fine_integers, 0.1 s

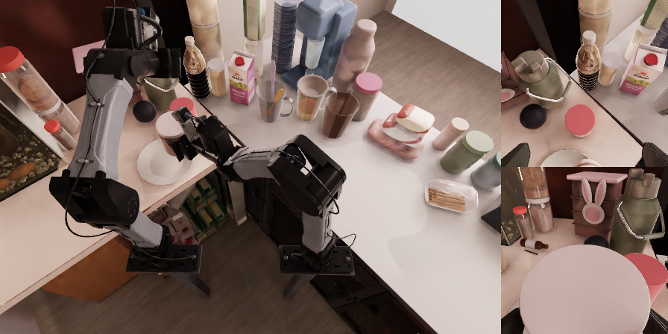R 328 182 174, 60 76 -23, 78 -62 0, 92. L 417 201 352, 79 -6 -61, -7 -100 0, 91. Camera -190 -46 849, 51 2 -86, 1 -100 -1
32791,18206,17361,-19000,-9182,-15075,9160,41714,20103,35245,27866,-934,13716,9104

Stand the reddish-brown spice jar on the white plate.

30995,22577,13407,-18821,-9901,-14335,5108,41539,20925,30766,28951,-431,11883,9220
